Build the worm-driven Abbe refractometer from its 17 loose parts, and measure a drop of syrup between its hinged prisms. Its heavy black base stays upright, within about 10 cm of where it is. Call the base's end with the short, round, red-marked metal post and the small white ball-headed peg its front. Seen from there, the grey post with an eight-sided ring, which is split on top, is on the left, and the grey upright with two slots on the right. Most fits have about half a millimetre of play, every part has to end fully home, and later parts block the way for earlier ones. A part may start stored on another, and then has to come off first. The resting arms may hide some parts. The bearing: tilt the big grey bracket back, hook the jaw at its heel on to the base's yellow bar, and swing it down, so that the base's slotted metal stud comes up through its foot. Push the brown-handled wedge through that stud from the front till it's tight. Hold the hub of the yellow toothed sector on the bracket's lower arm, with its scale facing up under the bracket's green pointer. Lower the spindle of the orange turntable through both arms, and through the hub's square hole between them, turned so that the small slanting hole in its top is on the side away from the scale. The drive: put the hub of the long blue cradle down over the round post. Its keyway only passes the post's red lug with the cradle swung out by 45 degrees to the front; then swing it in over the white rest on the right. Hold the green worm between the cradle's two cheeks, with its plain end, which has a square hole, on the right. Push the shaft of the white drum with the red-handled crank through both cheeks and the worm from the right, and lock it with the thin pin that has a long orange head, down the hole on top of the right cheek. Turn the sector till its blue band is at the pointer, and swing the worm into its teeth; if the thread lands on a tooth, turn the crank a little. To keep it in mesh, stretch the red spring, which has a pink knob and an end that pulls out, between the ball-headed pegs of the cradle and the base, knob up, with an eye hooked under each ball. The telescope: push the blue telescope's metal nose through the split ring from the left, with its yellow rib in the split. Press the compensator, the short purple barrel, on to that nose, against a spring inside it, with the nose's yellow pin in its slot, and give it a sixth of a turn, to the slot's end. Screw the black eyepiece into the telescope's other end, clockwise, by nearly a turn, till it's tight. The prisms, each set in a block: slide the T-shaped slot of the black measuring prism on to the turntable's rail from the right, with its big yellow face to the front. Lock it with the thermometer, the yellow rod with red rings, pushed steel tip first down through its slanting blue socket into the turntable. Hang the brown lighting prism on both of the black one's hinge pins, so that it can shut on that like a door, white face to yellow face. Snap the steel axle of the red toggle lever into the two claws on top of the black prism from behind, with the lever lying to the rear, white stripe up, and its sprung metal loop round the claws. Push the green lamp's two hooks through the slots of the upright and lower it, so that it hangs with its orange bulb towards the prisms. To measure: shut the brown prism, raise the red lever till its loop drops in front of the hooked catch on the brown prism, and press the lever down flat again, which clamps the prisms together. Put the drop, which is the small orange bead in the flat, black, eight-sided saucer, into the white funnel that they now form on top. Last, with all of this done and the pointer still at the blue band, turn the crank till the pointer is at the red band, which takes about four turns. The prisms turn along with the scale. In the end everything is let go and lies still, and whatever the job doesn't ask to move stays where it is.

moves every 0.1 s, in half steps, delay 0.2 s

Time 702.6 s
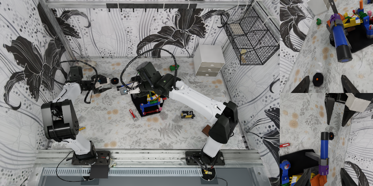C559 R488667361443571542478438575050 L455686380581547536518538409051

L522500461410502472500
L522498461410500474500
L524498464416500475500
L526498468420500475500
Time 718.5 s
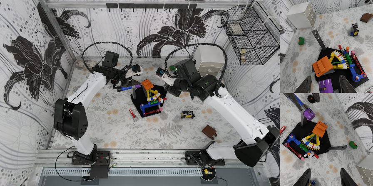C559 R538658359471576558560467573050 L504671374582555516505522403044

R628522460483586523500 L623544499491486505500
R626524454486586524500 L620548494491486505500
R624526451487586523500 L617556484489486506500
R622530445489586522500 L614562479489486508500
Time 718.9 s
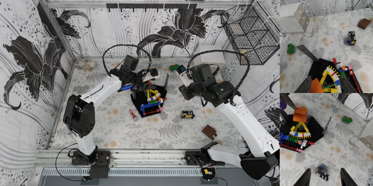C559 R558660354487578561588481543050 L524676369581557511502516401044

R621530441492584523500 L608572473489486508500
R617532439494582522500 L605576470490486510500
R607530442493570517500 L596582468490486510500
R596526446494558515500 L592584468491486512500
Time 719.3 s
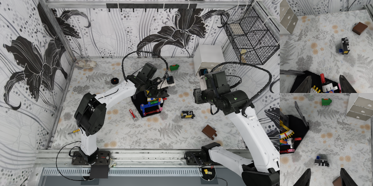C559 R576664346502579561600495503050 L542685359578562505500508400044

R581522456495538507500 L581584469492486511500
R569518463496522505500 L573582472494486510500
R537514475495506503500 L563576477496486509500
R513512486496496500500 L559572484498486508500
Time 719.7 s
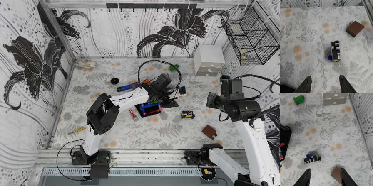C559 R592666340515580559597501475050 L554697349574567500499501400044

R494512494496490500500 L554564491501486506500
R494512494496492500500 L552560495503488505500
R497510495 L546552500504488503500
R499508494 L543548504505488502500
